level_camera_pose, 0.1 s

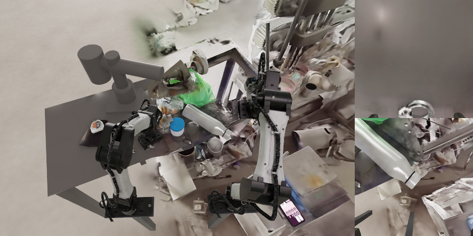R 253 638 459, -3 87 49, 100 1 4, 94. L -149 932 469, 0 100 -1, 81 1 59, 63. Camera 950, -2 83 56, 100 2 0
R563660365497587549600501504094 L463733367500600499581501559063

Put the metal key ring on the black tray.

L463733367500600499582501557062
